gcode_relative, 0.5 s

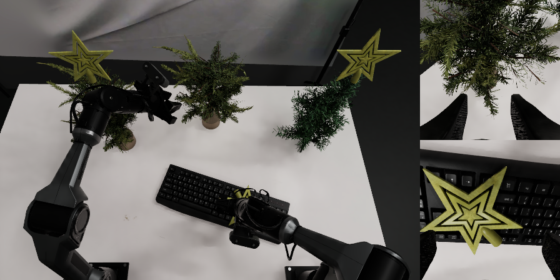R 205 -102 113, 27 2 -96, 20 98 8, 99. L 468 106 303, 49 -56 -67, -75 -66 0, 40. Camera 1 -4 978, 45 0 -89, 1 -100 1

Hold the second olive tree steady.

T1 G91 G1 X-3.0 Y-10.5 Z-1.0 A-2.8 B0.4 C1.6 S99.6
